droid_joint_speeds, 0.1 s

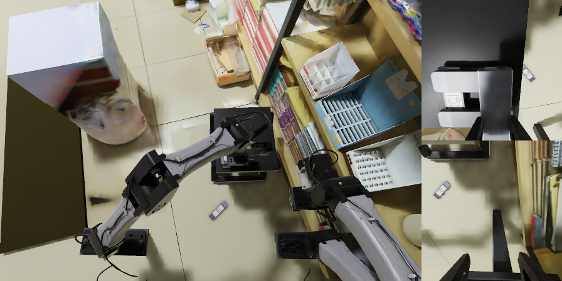R joints 10 63 35 -62 0 6, 137 -286 390, -1 0 -100, 6 -100 0, 56. L joints -53 137 115 -60 5 34, 292 -87 364, 2 -15 -99, -100 -6 -1, 31. Camera 72 8 1158, 33 0 -94, 2 -100 0

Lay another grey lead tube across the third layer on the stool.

[0.00, 0.00, 0.00, 0.00, 0.00, 0.00, 0.39, -0.01, -0.03, -0.05, 0.03, -0.03, 0.01, 1.00]
